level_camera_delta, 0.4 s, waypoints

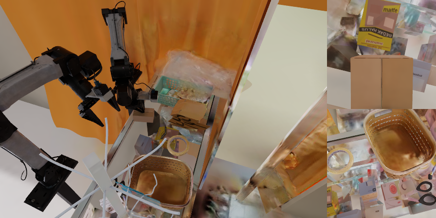R -184 560 438, 64 63 -43, -56 0 -83, 78. L -98 758 629, 39 92 -2, -9 2 -100, 13. Camera 820, 0 77 64, 100 0 0

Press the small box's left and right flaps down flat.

R500500499500500501499 L500460510500500500499
